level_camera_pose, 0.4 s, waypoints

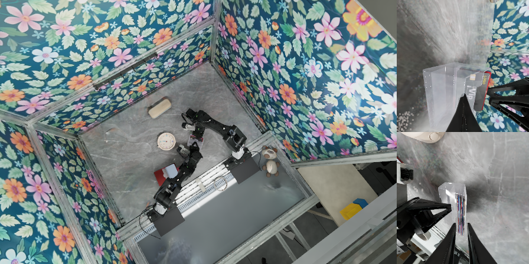R -4 1303 263, -10 95 -31, 29 33 90, 22. L -24 1345 214, 9 52 85, 9 -86 51, 0. Camera 1388, 0 98 21, 100 0 0
R499826316490595469529533590022 L494836304509552585509414551000

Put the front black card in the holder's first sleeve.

R498831314489595469529533590022 L494835303510552585509415551000
